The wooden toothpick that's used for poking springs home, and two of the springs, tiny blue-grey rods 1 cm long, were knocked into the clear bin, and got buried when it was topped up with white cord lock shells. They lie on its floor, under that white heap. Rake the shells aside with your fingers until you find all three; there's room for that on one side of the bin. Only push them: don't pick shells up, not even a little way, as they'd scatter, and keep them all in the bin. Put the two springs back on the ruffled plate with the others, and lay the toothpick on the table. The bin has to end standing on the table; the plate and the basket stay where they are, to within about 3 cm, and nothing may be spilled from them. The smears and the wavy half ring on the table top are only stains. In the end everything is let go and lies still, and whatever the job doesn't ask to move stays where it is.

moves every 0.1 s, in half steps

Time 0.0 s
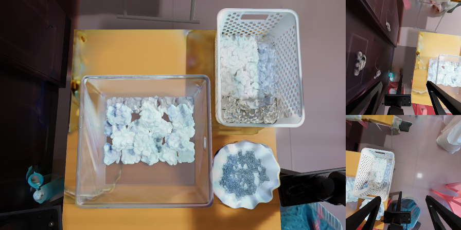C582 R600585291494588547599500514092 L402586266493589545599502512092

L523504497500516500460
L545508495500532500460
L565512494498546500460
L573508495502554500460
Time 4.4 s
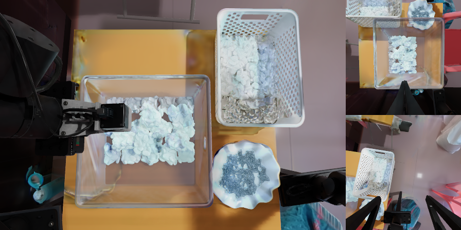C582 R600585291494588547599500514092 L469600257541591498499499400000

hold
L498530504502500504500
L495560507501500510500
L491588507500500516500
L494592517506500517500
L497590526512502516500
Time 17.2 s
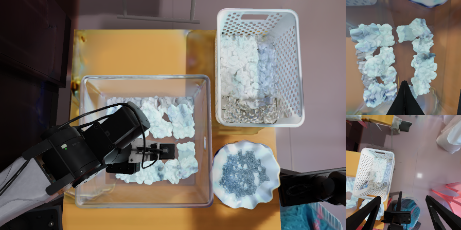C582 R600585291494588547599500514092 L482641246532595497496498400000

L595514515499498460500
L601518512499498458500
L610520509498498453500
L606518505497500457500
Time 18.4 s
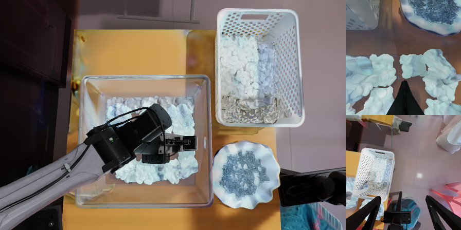C582 R600585291494588547599500514092 L501659248554584494497495400000

L533510496501502488500
L530502502501500488500
L528494505503500488500
L525490511505500489500
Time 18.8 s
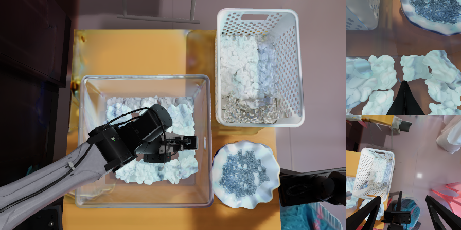C582 R600585291494588547599500514092 L502660248555583494497495400000

L522488515507500489500
L522488515507500491500
L523488511507500491500
L523488509507500491500
L523488509507500491500
L523488509507500491500
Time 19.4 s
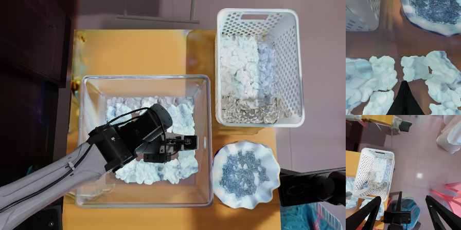C582 R600585291494588547599500514092 L502660249555583495497496400000

L523488509507500491500
L521490511505500493500
L515492510505498495500
L509496507
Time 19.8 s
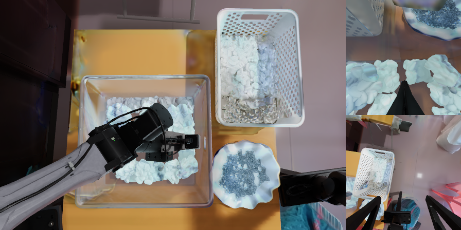C582 R600585291494588547599500514092 L504659250558581497497498400000

L507498505
L504500502
hold
hold
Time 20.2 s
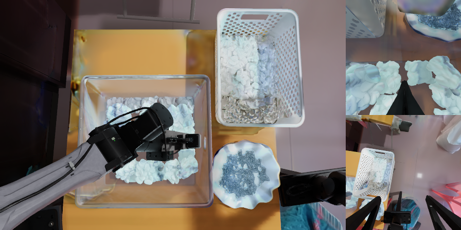C582 R600585291494588547599500514092 L505659251559581498497500400000

hold
hold
L502498498
L513492490497502492500
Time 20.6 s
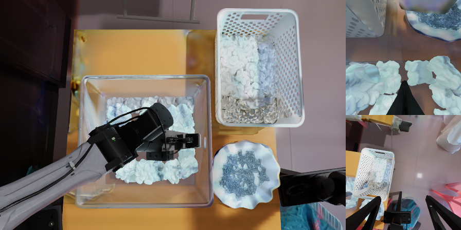C582 R600585291494588547599500514092 L505659251559581498498499400000

L527486479496502483500
L525474475500502484500
L517468472502502486500
L501482472501502492500
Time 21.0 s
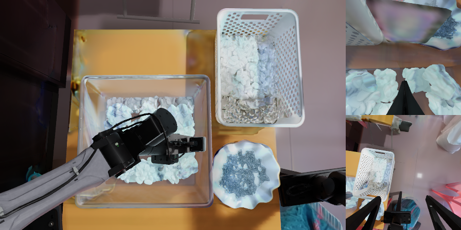C582 R600585291494588547599500514092 L509658248562578498497500400000

L494486479500500496500
L492486485
L492486487500500496500
L490490485498502498500
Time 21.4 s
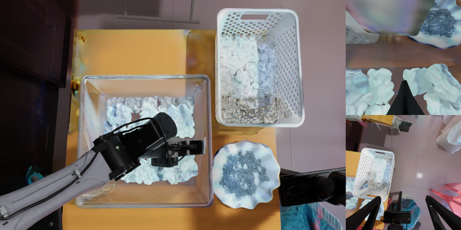C582 R600585291494588547599500514092 L508659247562578498498499400000

L490492485
L492490485
L492490485
L492488487
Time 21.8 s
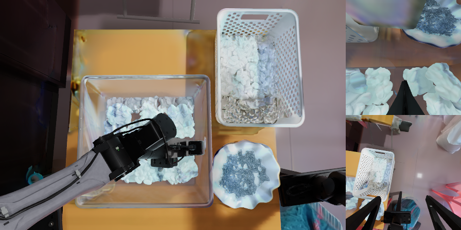C582 R600585291494588547599500514092 L508660246562578498498499400000

L493488487
L491488489
L495484489
L499484492
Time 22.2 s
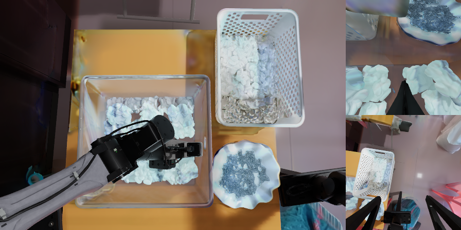C582 R600585291494588547599500514092 L507660245562578498498499400000

L502484496
L500490496
hold
hold
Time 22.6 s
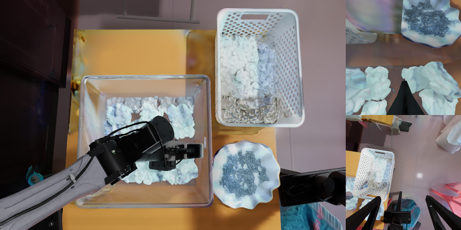C582 R600585291494588547599500514092 L507658245563577497497499400000

hold
hold
L487498508499484508514
L476496515500470514514
L475490527502458518511
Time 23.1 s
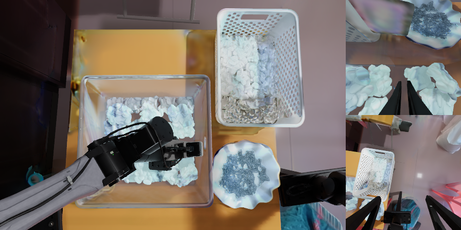C582 R600585291494588547599500514092 L507656246563578501503499400014

L476488535504452521500
L477502538504462519500
L481508540502474514500
L487506541503486510500
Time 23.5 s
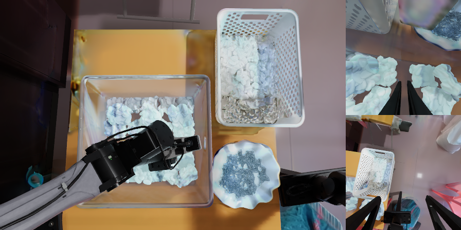C582 R600585291494588547599500514092 L504656248557581509517499401014

L492504535503492506500
L492510529503492506500
L491520523503492508500
L492526517505492509500
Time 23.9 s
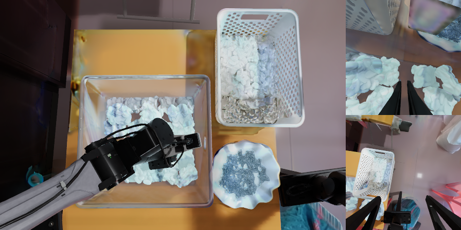C582 R600585291494588547599500514092 L504655249557581510518499402014

L492528517505492509500
L492526517505492509500
L492526517503494508500
L492526517503494506500
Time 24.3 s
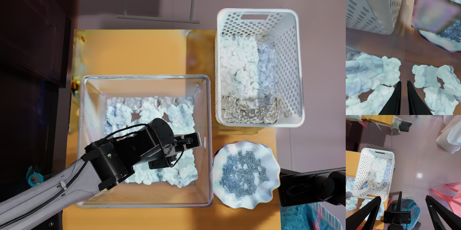C582 R600585291494588547599500514092 L504655249557581510518500402014

L492526515503494506500
L492526513503494506500
L493526511503494506500
L495524509501496506500
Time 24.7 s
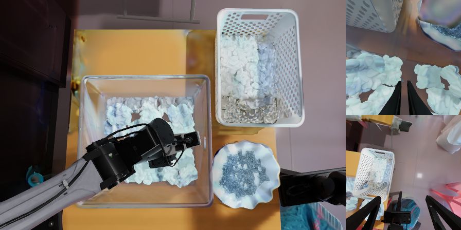C582 R600585291494588547599500514092 L503657250555582512520501402014

L497516506
L500506504
L502498504
L502496504
L502496502
L502496502
L502496502
L502496502
L502496502
L502496502
L502496502
L502496502
L502496502
L502496502
L502496502
L502496502
L502496502
L502496502
L502496502
L502496500
L502502502
L502506504
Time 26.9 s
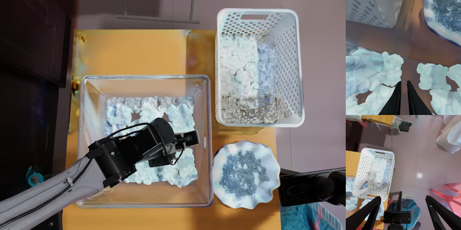C582 R600585291494588547599500514092 L503659251554583513521502402014

L500510504
L500516502
L498520500
L498524496
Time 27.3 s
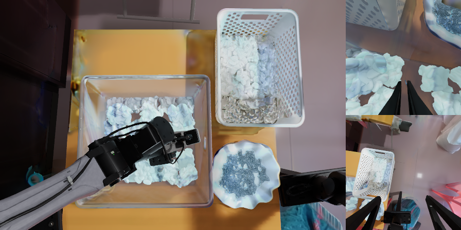C582 R600585291494588547599500514092 L503659252555582514521502402014

L497524496
L495522495
L493520493
L493518493
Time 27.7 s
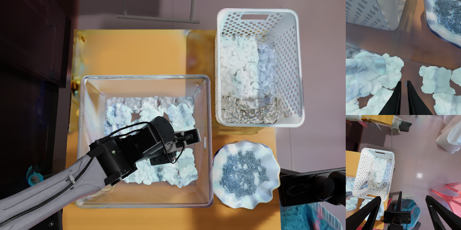C582 R600585291494588547599500514092 L504659252555582514521502402014

L493518493
L493520493
L493518493
L493516493
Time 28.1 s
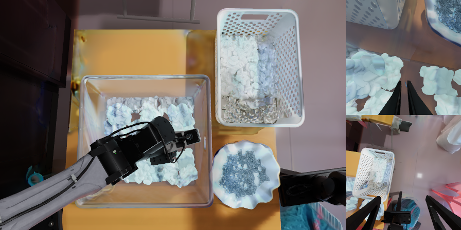C582 R600585291494588547599500514092 L504660252555582514521502402014

L493512493
L493512493
L493512493
L493514493
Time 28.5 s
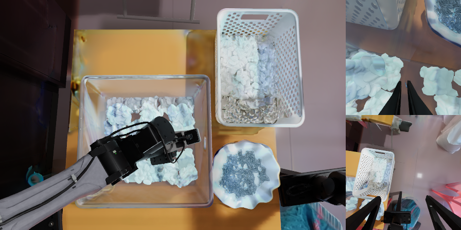C582 R600585291494588547599500514092 L504660252556582514521502402014

L491514493
L491514493
L491514493
L491514493
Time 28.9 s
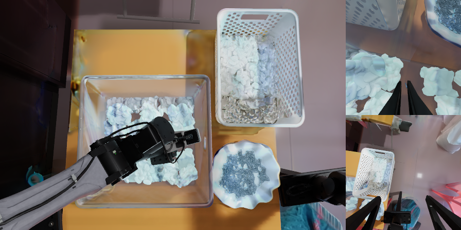C582 R600585291494588547599500514092 L504660252556582514521503402014

L491514493
L491514493
L491514493
L491514493
L491514493498500504486
L491514493498500504486
L491514491495502505500
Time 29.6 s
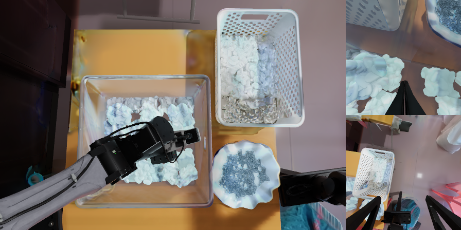C582 R600585291494588547599500514092 L504660253557581515522503402002

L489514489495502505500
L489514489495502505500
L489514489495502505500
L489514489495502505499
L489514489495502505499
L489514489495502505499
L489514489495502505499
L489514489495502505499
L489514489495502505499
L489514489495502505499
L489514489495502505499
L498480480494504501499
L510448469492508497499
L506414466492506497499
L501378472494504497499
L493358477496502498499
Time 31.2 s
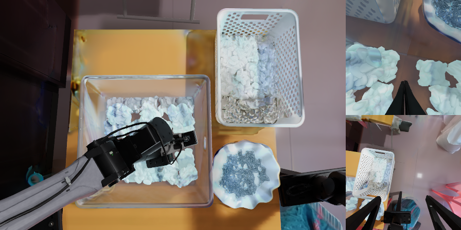C582 R600585291494588547599500514092 L500658250551585510521499402002

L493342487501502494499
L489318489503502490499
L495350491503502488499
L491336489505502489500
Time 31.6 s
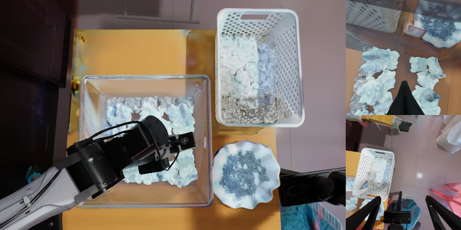C582 R600585291494588547599500514092 L498643248550586509521498402000

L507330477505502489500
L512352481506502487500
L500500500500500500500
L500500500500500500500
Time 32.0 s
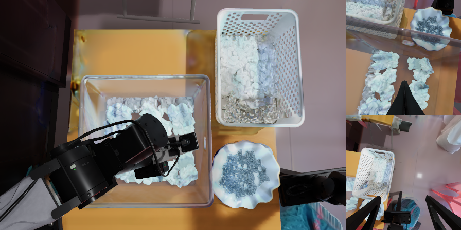C582 R600585291494588547599500514092 L497636246549587508521497402000

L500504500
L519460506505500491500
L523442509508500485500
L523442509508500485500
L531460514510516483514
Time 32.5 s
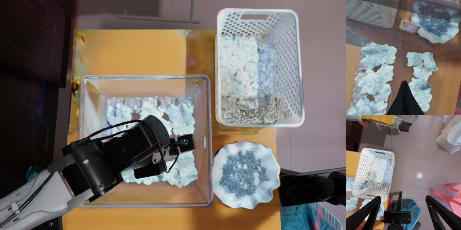C582 R600585291494588547599500514092 L496641246545589505520496402001

L540480521510530481514
L549498528513542479511
L556510537513548477500
L551494530513538477500
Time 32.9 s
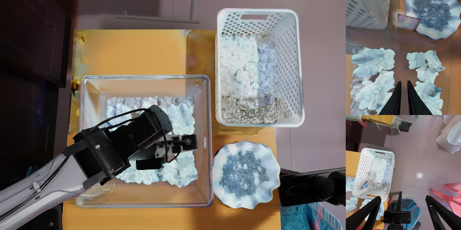C582 R600585291494588547599500514092 L498647248546589498505495400014

L551484524515534478500
L548478520515530476500
L546478520513524477500
L534484516510516483500
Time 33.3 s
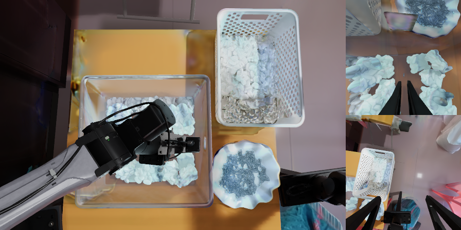C582 R600585291494588547599500514092 L500651248548588494493497400014

L529482514508510485500
L525480513508508485500
L523484511506506487500
L519490508503504488500
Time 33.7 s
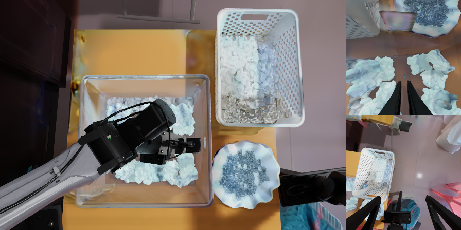C582 R600585291494588547599500514092 L501651249549587494490498400014

L515496506503504490500
L517494506505502489500
L519494506507502489500
L519490506507502489500
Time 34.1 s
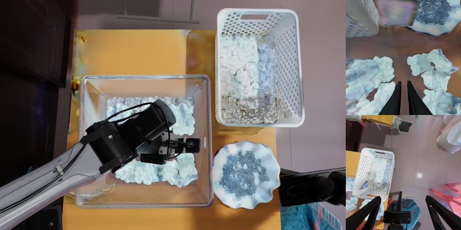C582 R600585291494588547599500514092 L501653249549587494490499400014

L519486508507502489500
L517486508507502491500
L515486506505502493500
L515486506505502493500
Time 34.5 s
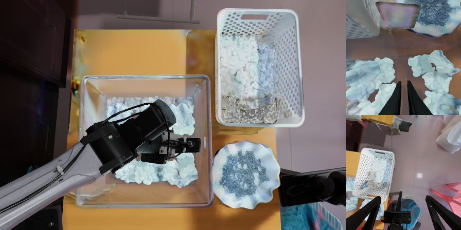C582 R600585291494588547599500514092 L502653249550586495490500400014

L513486506505502493500
L511488505505500495500
L508490503
L504492500
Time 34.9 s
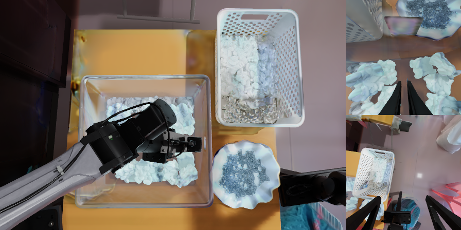C582 R600585291494588547599500514092 L503652250552585496490501400014

L502492502
L502494500
L500494502
L500494500
L500494500
L500494502
L500494500
L500494500
L500494500
L500494500
L500494500
L502494500
L502494500
L502494500
L502494500
L502494500
L493506495500500504500
L487516492499500510500
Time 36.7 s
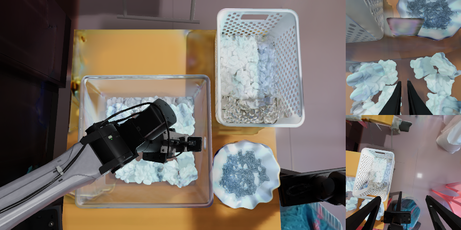C582 R600585291494588547599500514092 L503652250552585497491502400014

L481524488498502514500
L479524487496502514500
L480530485494502513500
L480532485494502513500
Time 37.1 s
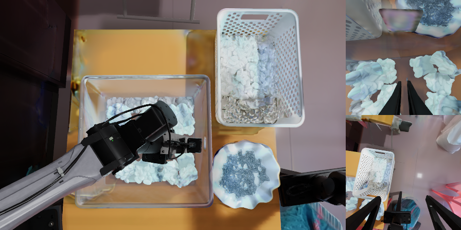C582 R600585291494588547599500514092 L502653250550586497491502400014

L480536485494502513500
L480538483494502513500
L485540488495502509500
L489542495493500507500
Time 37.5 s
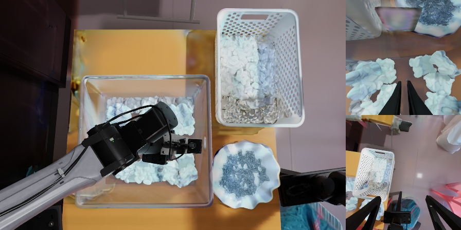C582 R600585291494588547599500514092 L502653249550587498491503400014

L489542495493500507500
L489542495493500507500
L489542495493500507500
L489542495493500507500
L489542495493500507500
L489540493493500505500
L491532493493502505500
L497516496
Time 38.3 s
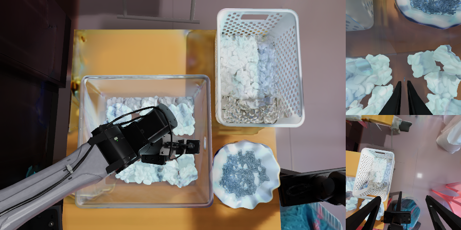C582 R600585291494588547599500514092 L500658248546589495490499400014

hold
L506494501
L504492500
L504494502
